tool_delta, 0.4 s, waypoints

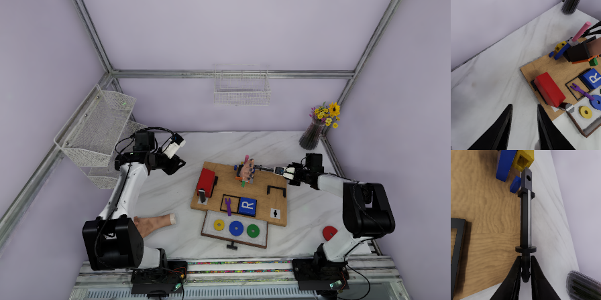R 290 812 530, -48 66 58, 19 -57 80, 12. L -181 665 485, 48 70 53, 75 -1 -66, 38. Camera 883, 1 77 63, 100 -1 0

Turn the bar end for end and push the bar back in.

R500495494500499499488 L500500500500500500499
